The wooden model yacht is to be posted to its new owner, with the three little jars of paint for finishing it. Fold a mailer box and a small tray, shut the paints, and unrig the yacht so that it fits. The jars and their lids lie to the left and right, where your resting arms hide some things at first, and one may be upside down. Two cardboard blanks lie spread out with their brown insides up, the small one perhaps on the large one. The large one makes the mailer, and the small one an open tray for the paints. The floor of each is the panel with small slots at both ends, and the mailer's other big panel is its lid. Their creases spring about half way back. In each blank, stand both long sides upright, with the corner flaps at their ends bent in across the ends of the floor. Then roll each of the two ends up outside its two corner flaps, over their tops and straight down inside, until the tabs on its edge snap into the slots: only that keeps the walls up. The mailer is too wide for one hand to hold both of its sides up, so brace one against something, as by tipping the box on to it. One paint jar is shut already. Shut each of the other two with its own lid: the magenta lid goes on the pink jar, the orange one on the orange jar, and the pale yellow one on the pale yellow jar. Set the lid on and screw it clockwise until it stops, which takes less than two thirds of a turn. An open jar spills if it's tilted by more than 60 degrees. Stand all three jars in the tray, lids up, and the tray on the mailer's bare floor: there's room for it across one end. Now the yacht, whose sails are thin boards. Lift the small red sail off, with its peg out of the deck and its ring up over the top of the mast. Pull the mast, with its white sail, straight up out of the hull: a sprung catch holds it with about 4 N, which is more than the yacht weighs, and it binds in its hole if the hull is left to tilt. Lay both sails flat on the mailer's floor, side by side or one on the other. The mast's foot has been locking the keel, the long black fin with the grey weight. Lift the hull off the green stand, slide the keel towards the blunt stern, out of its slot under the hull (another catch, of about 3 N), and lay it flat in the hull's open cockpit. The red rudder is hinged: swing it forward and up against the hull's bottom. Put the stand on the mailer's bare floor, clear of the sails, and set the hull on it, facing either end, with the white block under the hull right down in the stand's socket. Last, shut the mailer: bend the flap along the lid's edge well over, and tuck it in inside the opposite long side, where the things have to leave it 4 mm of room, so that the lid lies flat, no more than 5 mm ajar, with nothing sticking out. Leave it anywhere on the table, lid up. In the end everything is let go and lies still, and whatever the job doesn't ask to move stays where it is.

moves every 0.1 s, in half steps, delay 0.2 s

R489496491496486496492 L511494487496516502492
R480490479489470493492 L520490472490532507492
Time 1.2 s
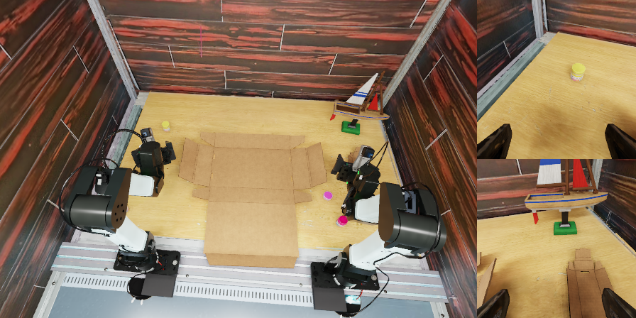C557 R604696380523528593597505475091 L421698394473539588595499530092

R470486470485458489487 L529484462489546509487
R465492465481452487491 L533480459487552509491
R455510461473446488488 L541488457483558511487
R451520462469442488492 L546500452479560512491
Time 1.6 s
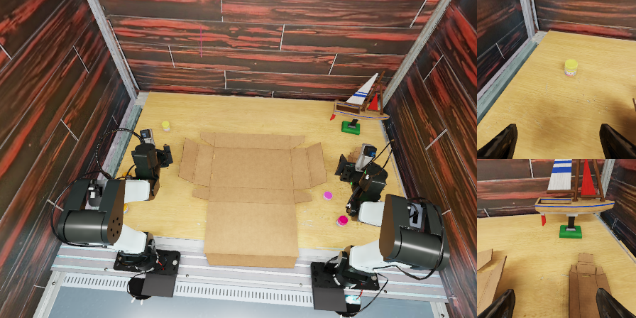C557 R603691378513528595599501486077 L423695391483541590598502518078

R451512464471442488488 L550506448477562512488
R449508464475440488492 L550508448477562510492
R449510460475440490488 L550506448479564510488
R450514456475440490492 L550496452481564510491
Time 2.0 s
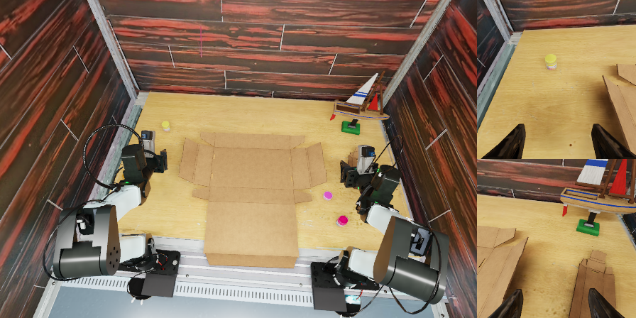C557 R598690373493538592599494510062 L427692384503547588599507492063

R450516456475440490488 L551492454485564509487
R450514454475442490492 L551490454487564509492
R450518452477442492488 L548496450487564507488
R452524450475442492491 L548498448487564507492
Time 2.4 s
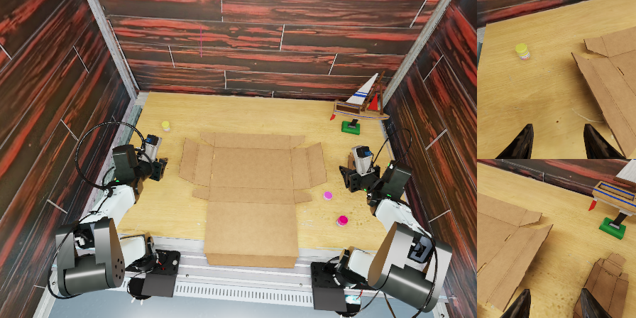C557 R594690368473548583593489536047 L432693378524557579593510465048

R452532448473442494488 L548502448487564507487
R452530446475442494492 L546508446485564507491
R454528445478444496488 L544514444484564505488
R455528443478444496492 L542514445486562505492
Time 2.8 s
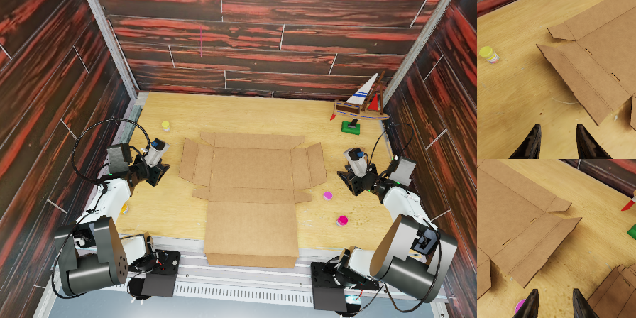C557 R589692364458559569579487560032 L437694371541564565579510440032

R456528445478444496489 L542514443486562503488
R454526445478444496493 L542512443486562503492
R456524445478446496490 L540510447488558503489
R460524447478452496494 L538506451490552501493
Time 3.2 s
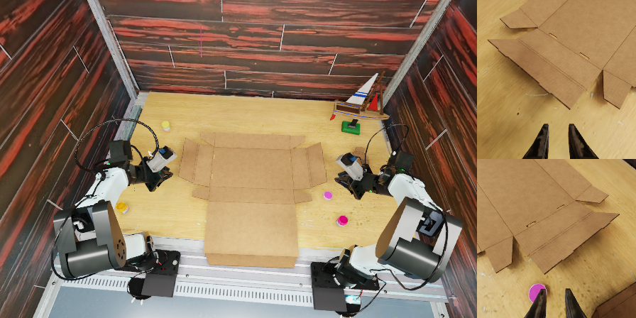C557 R586697359447568551561489579017 L441698365553572545558507419018

R466520450480460498500 L537502455490546499500
R475514460484472499500 L529496466494532496500
R479510463484478499492 L524494472494528494492
R481508467484480501492 L522494474494524494492
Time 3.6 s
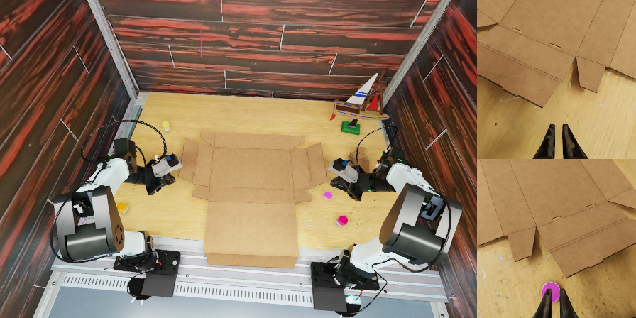C557 R581700355441573534542492591008 L445701359558577527538504408008

R482508469484480501500 L522496476494524494500
R479510467482480501500 L522496476494524496500
R479510467482480501500 L522496476494522496500
R481508467482482501500 L520494478494520496500
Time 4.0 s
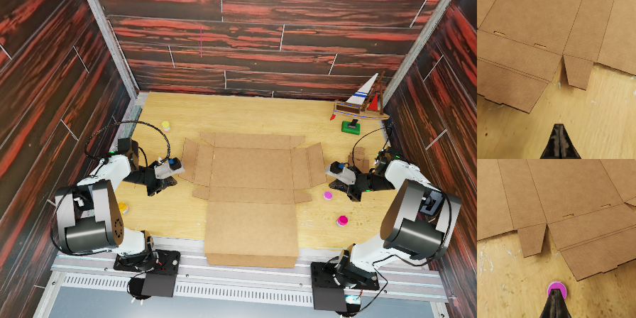C557 R580701353440576526533493594000 L446702357560578520528503404000

R486504471484488503500 L515492483494514496500
R488500475486492503500 L511492487494508496500
R488498477488496505500 L507490491494504496500
R488498479488496505500 L507492491494504496500
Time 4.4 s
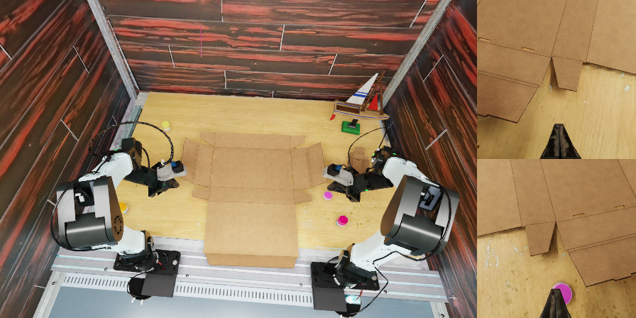C557 R579703352440577520526495596000 L448703355561578514520502402000

R488498479488498507500 L507492491496504496500
R489498483488498507500 L507492491496504496500
R491498487490500505500 L507492491496502496500
R493498492494500504500 L506494496
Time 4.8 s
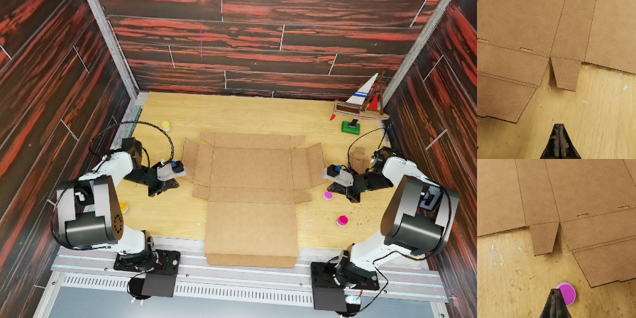C557 R579703350439578518525497597000 L448703355561578513519501402000

R496498494 L506496498
L504496500
L504498500
L502498502
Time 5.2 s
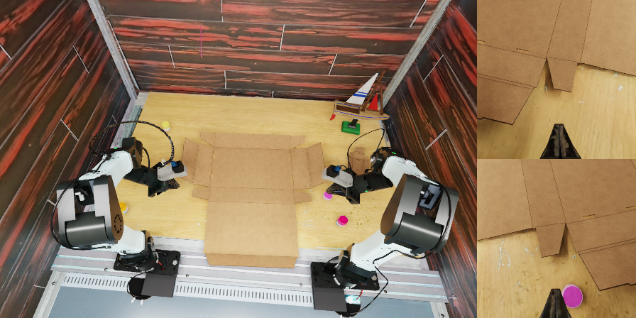C557 R578703349438577514524501597000 L449702354562578511518499402000

hold
hold
hold
hold
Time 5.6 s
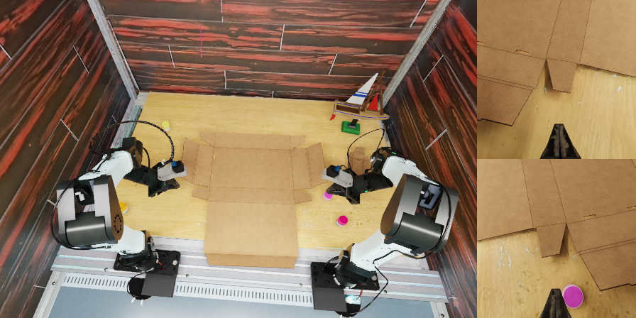C557 R578703349438577514524501597000 L449702354562578510518499402000

hold
R494526502 L506524502
R490552503 L512550503
R486574503 L518572503
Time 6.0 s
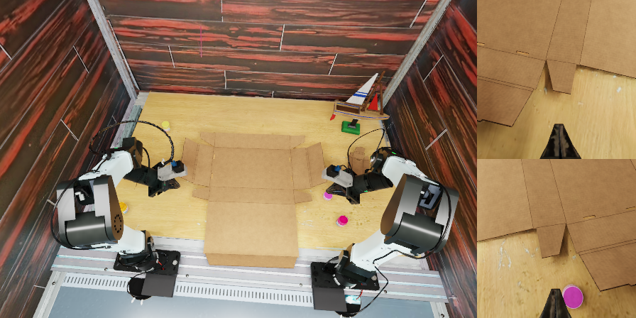C557 R577703349438577515524501597000 L449702354563577511518499402000

R485582507 L518582501
R487570511506504498500 L516570505
R487560513508504497500 L515558507506496500500
R493538513508504497500 L509536509508496499500
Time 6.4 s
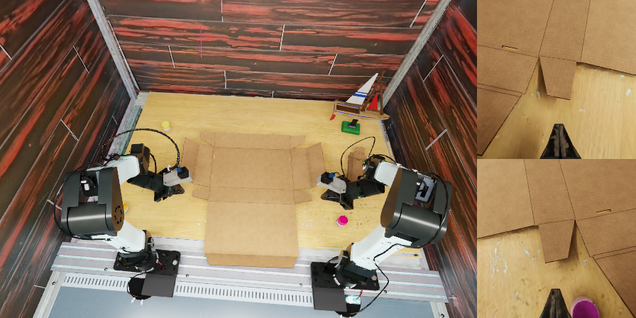C557 R575713347437576512523504597000 L452712353563577508516496401000

R497520516506504498500 L503520508506496500500
R481508515 L523508506
R459504509 L544504499
R450488506 L550490496
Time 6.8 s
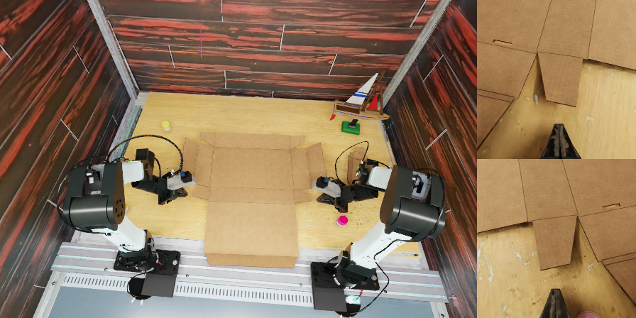C557 R573718348437577514523501597000 L454717354563577510517499401000

R461468513 L538472503
R459454519504508498500 L539462509502492502500
R449454516502508500500 L549458506502492504500
R433466511502506500500 L564470503500492504500
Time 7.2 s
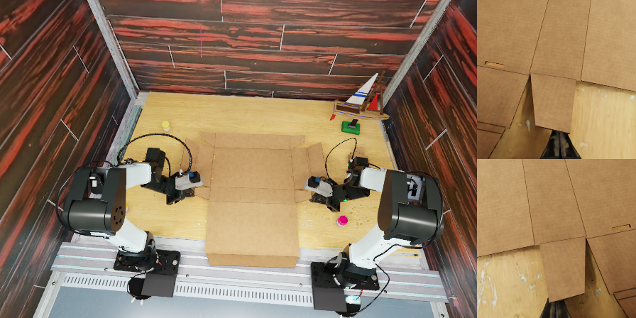C557 R566717348437577513522501598000 L462715353564576508515498401000

R427480510500508500500 L570482503500490504500
R451492510500510498500 L545494511502488504500
R479500510500512496500 L517496519504486504500
R500468522502518496500 L500456530506486504514
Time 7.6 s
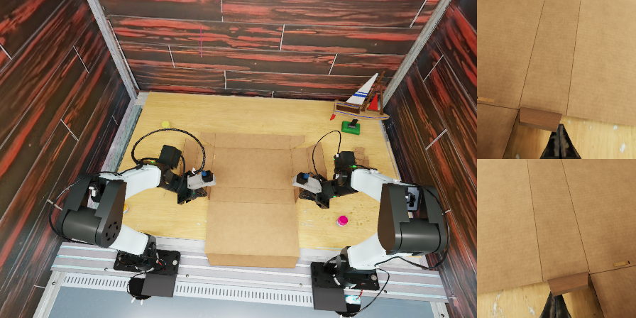C557 R554712348436576512519501598000 L473711350564576505512496401000

R502434530504522494500 L501414534508490503506
R499436542504528494500 L509406560508492503507
R494452551501532492500 L514424571506494504500
R493484545495536492500 L513462567498496506500
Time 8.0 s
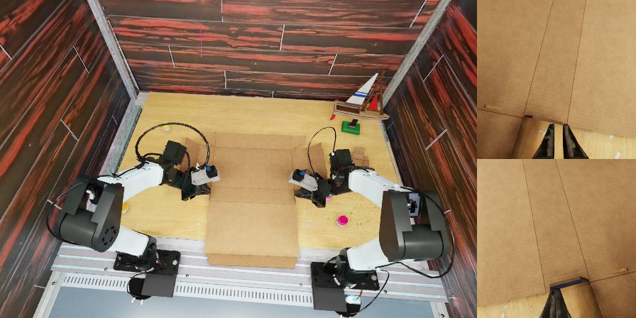C557 R552707349437576515525502597000 L476704354565576508515497401007

R496500548495538490500 L513486565494496506510
R499500560501542492500 L516488571496498506510
R499500568503542492500 L520484577500498504505
R498500574505544492500 L522484583502498504510
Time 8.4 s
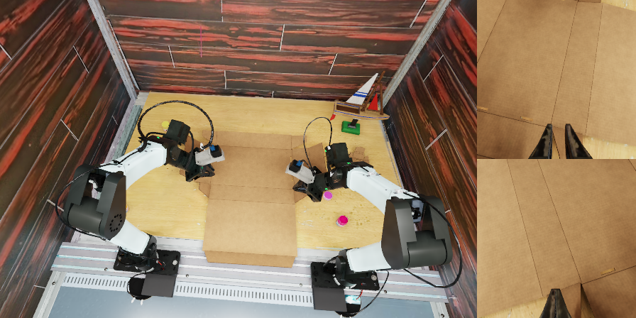C557 R549704352441578519537506593000 L480695365565576509515498401015

R496500577505544492500 L524488580502500504510
R496496579509544491500 L524492578500500502506
R496494581510544493500 L526498578500500502510
R496494583512544493500 L528502578500502502510
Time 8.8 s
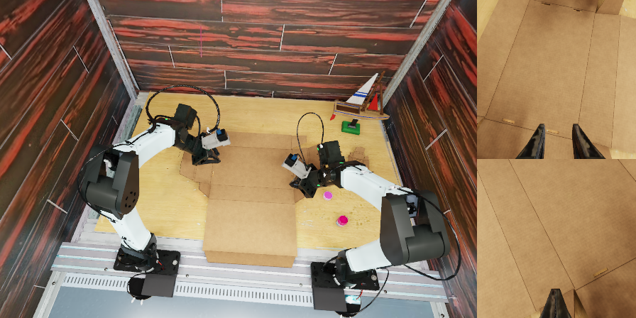C557 R547706358447581525552508585000 L484692379565576509515498401027

R496494583512544493500 L528504576500502502505
R496492583512544493500 L530510576502502502511
R496490583512546493500 L532514574502504502511
R496488581512544493500 L532518572500504500506
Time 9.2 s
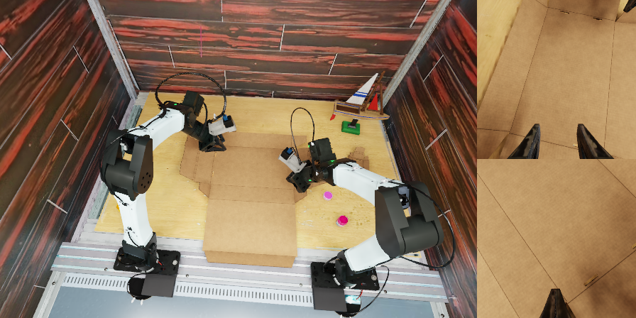C557 R545708364455584531565507575000 L488693393565576508515498401038

R496488581512544493500 L532526574500504500512
R496488579514544495500 L531532570500504500512
R498490576514544495500 L529534562500504500507
R499486564514536497500 L521526540
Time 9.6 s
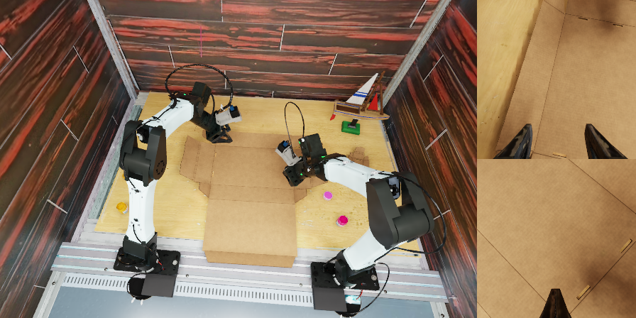C557 R543709371464586536577506563000 L494695406565575508514498401054

R501484562514532497500 L518526531500504502512
R500482558514528497500 L516522527502504502512
R498484556514526497500 L516524531502504500507
R500486550514524497500 L514526525
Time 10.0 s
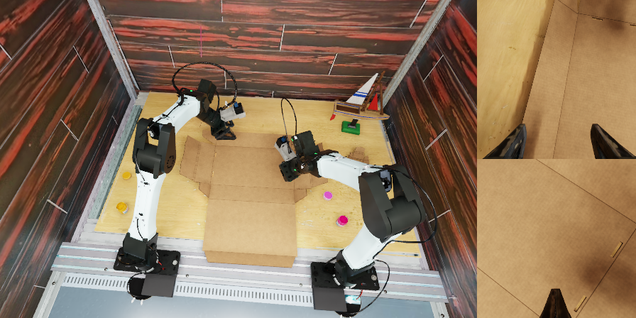C557 R542710376471587540585505553000 L497700414566575506513497401066

R499486544514522497500 L512526521
R501484544514520497500 L509522517
R499484544514518497500 L509518515
R501484542514516497500 L509516515
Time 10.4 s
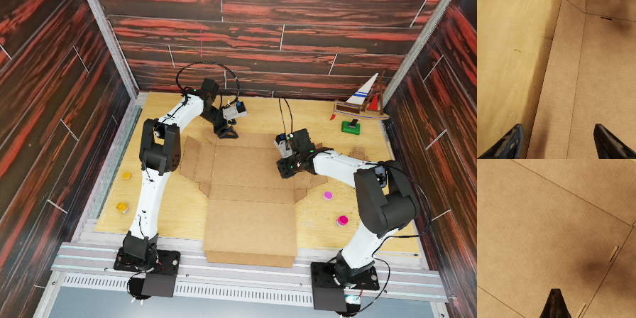C557 R542711378474587541588504546000 L499703418566575506512497401069

R501486540514516497500 L509516515
R501486538514514497500 L509518513
R501484536514512497500 L507516510
R501482534514510497500 L504512504
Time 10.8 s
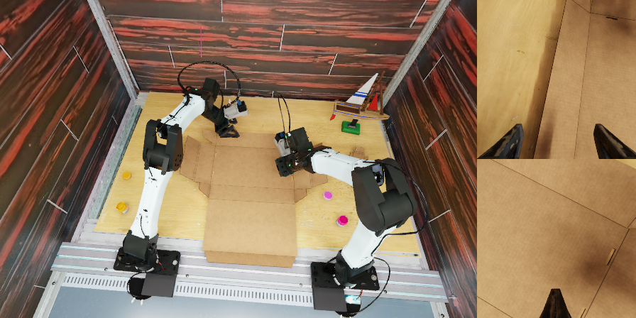C557 R541711380476587543590503543000 L500704420566575506512497401069

R500482532514510499500 L504510504
R502484530512510499500 L504508504
R502484530512508499500 L504508504
R500484528512506499500 L504508504
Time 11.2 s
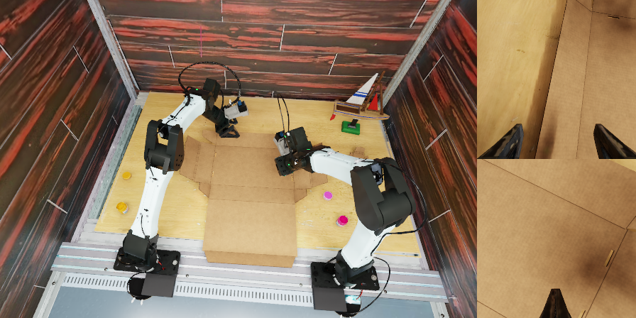C557 R541711381478587543591503541000 L500705420566575505512497401069

R500488522510504499500 L504506504
R499492512506504500500 L502506504
R498496506 L500502506
L498500506
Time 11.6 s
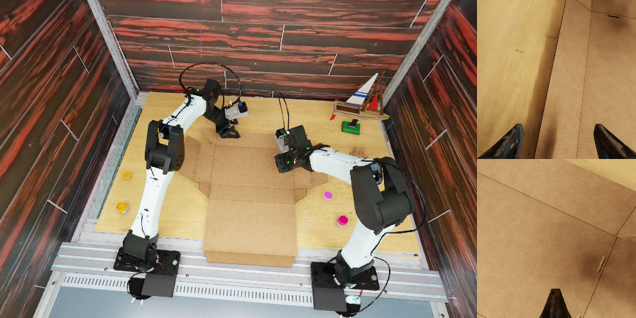C557 R541709384480585548592501539000 L501706420566575505511496401069

L498500506
L498500504
hold
hold
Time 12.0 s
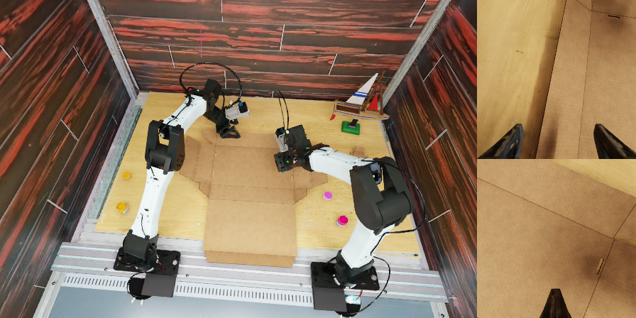C557 R541709385480585549593500538000 L501706421566575505511497401069

hold
hold
R502530502 L510522505500494502500
R504558504 L523540510500486502500
R508570499 L523558508500486502500
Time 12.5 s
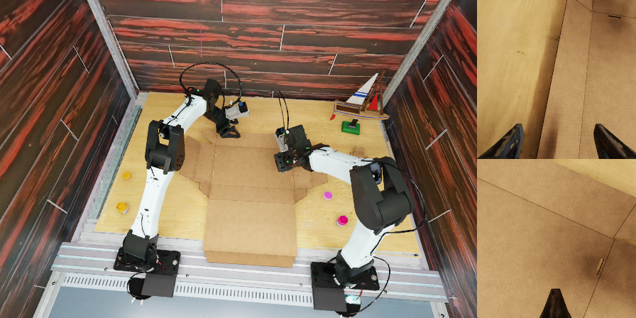C557 R541709385480585549593500538000 L501706421566575506511498401069

R511568489496500498500 L518568503496488502500
R509550485494500498500 L508562505498490502500
R509534487496500498500 L501560508498492500500
R511534481494500498500 L496544504498492500500
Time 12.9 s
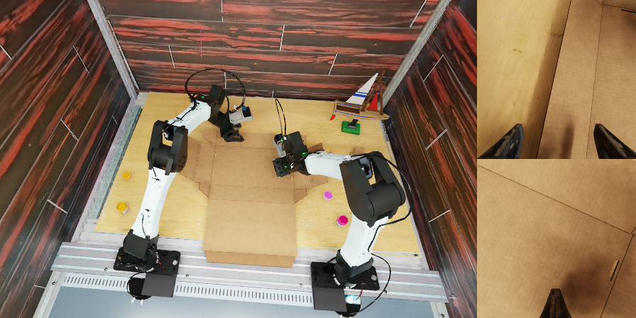C557 R541718385481586547593500538000 L505713421565575509514499401069

R514540475490500497500 L496528500498494500500
R514544471488500495500 L496514498
R517552465486500495500 L496508500
R517550465484500495500 L491506489496504502489
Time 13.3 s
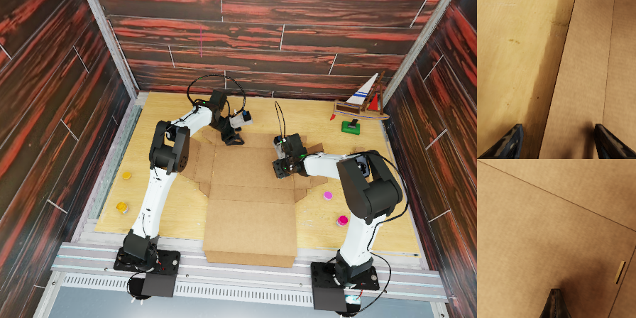C557 R541720385481586547593500538000 L505718422565575510516499401069

R519550462483500493500 L486506477496512502489
R519550460481500493500 L485492467496518502483
R519550458481500493500 L485478463496522502489
R519550458481500493500 L486466453496524502482
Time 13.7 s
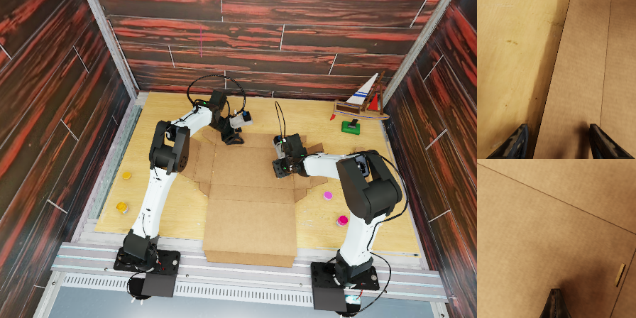C557 R541720385480585548593500538000 L505718421566575508513500401057

R519550458481500493500 L486460445494524502487
R521550458481500493500 L488460443490520501493
R521550458481500491500 L489462437488518501487
R521550458479500492500 L491462433486516499487
